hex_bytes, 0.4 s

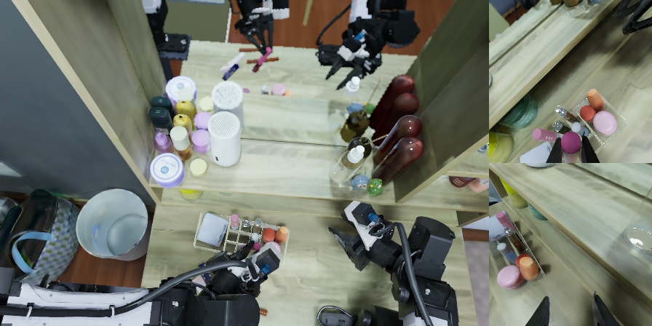R 216 745 178, -58 51 63, 74 0 68, 37. L 27 725 122, 51 50 70, 63 34 -70, 15. Camera 896, 1 92 40, 100 -1 0

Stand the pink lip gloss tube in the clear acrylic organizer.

80080080080080080099466E6B292195298D3F4FFF
